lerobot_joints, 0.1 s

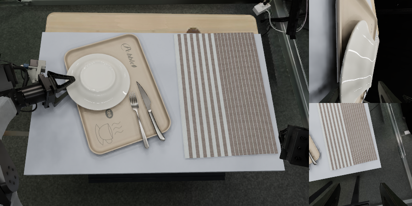R joints -24 77 98 -83 -7 -12, 264 -327 304, 48 -9 -87, -19 -98 0, 62. L joints 17 131 86 -19 64 -30, 496 225 51, 45 -81 -39, 20 -33 92, 57. Camera 149 2 852, 33 -5 -94, -2 -100 5
{"right_j1.pos": -24.5, "right_j2.pos": 76.9, "right_j3.pos": 98.1, "right_j4.pos": -82.9, "right_j5.pos": -6.6, "right_j6.pos": -11.6, "right_grip.pos": 68, "left_j1.pos": 17.1, "left_j2.pos": 130.9, "left_j3.pos": 85.7, "left_j4.pos": -18.6, "left_j5.pos": 64.4, "left_j6.pos": -29.6, "left_grip.pos": 61}

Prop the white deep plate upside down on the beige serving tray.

{"right_j1.pos": -24.5, "right_j2.pos": 76.9, "right_j3.pos": 98.1, "right_j4.pos": -82.9, "right_j5.pos": -6.6, "right_j6.pos": -11.6, "right_grip.pos": 68, "left_j1.pos": 17.6, "left_j2.pos": 131.2, "left_j3.pos": 87.3, "left_j4.pos": -18.3, "left_j5.pos": 61.8, "left_j6.pos": -26.6, "left_grip.pos": 65}
